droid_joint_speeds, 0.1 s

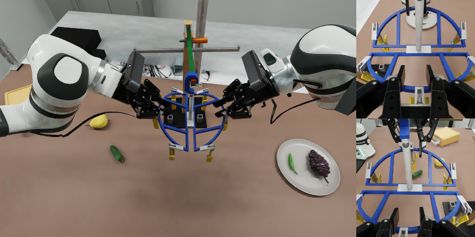R joints 10 13 17 -103 51 120 -98, 531 -85 356, -14 74 -66, 99 17 -2, 37. L joints -37 2 3 -119 -65 140 94, 509 79 358, 11 -77 -63, -99 -14 0, 37. Camera 147 -15 839, 56 9 -82, 15 -99 0

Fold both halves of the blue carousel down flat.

[-0.01, 0.05, 0.00, -0.07, 0.05, 0.05, -0.13, 0.58, 0.01, 0.05, 0.00, -0.08, -0.15, 0.04, 0.19, 0.58]
